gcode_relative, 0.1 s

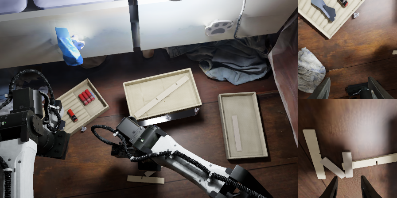R 260 4 51, -1 0 -100, 98 -20 -1, 38. L 306 266 180, -1 0 -100, -26 -97 0, 60. Camera 143 26 967, 32 -5 -95, -14 -99 0

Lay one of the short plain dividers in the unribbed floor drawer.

T1 G91 G1 X1.2 Y3.0 Z-1.1 A0.0 B0.0 C0.8 S38.2
T2 G91 G1 X0.0 Y0.0 Z0.0 A0.0 B0.0 C0.0 S60.3
